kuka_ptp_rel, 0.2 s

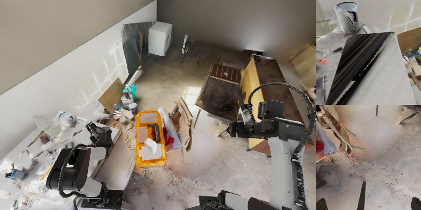R joints -13 77 98 -83 -6 -12, 278 -356 318, 48 -1 -88, 1 -100 1, 93. L joints 3 90 25 35 -44 -20, 339 446 99, 58 73 -36, 78 -63 -3, 56. Camera -59 24 865, 66 3 -75, 5 -100 1

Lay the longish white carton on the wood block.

L: PTP_REL {A1 0.18, A2 1.22, A3 -0.35, A4 1.74, A5 0.14, A6 0.12}
L: GRIP(15.1)
